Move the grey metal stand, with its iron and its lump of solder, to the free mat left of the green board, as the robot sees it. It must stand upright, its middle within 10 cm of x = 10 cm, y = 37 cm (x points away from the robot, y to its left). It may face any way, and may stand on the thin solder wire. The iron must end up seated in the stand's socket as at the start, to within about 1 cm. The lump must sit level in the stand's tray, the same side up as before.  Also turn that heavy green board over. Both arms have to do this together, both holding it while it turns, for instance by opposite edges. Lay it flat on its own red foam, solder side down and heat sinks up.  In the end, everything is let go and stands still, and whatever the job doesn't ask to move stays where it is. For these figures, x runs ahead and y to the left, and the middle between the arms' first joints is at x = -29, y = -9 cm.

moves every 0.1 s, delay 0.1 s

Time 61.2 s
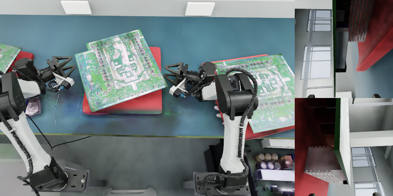C565 R515688369404504528498400507058 L412684382580509559495600493058

R482495495505499500500 L515490508504514495500
R484495497505500500500 L514491507503513495500
R487495498505500501500 L511492506502511496500
R490495499505501501500 L509491505501509497500
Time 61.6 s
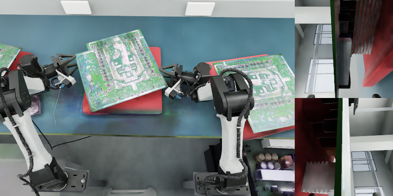C565 R510688367403504525498400507058 L416684383587503548498600497058

R491495500505501501500 L506489505501507497500
R492496500504501500500 L506491505501506497500
R492496500504501500500 L505493505500505498500
R492497500504501500500 L505494505500505498500
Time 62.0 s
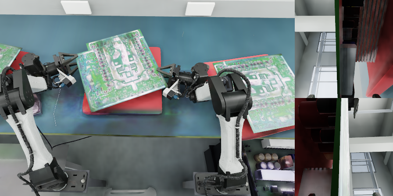C565 R507687367403503524498400505058 L419683384591500542500600499058

R494497500504501500460 L503491506500503499460
R496497501504501500460 L501493506500502499460
R498497501504502500474 L500494505499501499473
R498497501504502500493 L499494505499500499493
